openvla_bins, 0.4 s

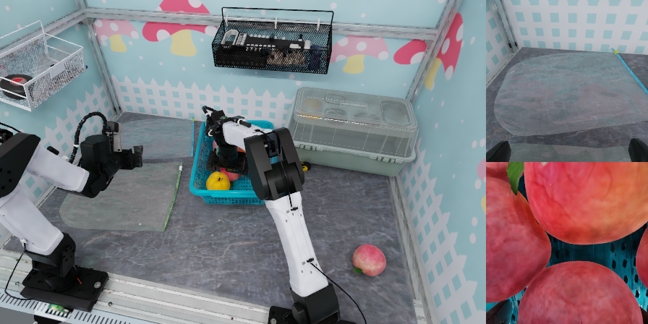R -48 34 995, -3 50 87, 99 14 -5, 89. L -380 -44 955, 4 -42 91, 100 3 -2, 94. Camera 744, 0 -73 -69

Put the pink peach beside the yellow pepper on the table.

128 128 128 128 127 127 215 128 128 128 128 128 128 255
